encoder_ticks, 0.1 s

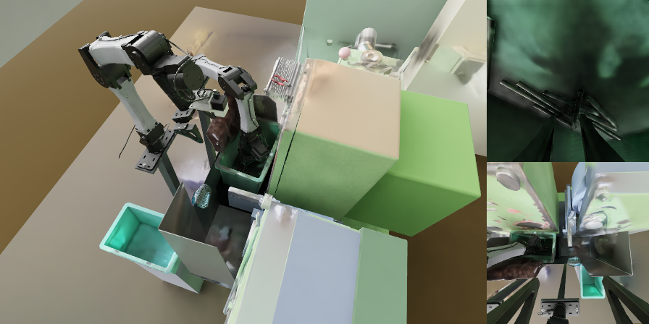R joints -14 77 99 -84 -5 -13, 276 -261 605, 47 -1 -88, -1 -100 1, 92. L joints -31 163 87 -20 5 -66, 301 14 30, -14 0 -99, 56 -82 -8, 36. Camera 534 -695 1200, -17 50 -85, 95 31 -1
1888,2921,3169,1094,1990,1903,92,1694,3902,3038,1817,2101,1293,36

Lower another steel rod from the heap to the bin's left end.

1888,2921,3169,1094,1990,1903,92,1683,3918,3051,1831,2132,1291,37
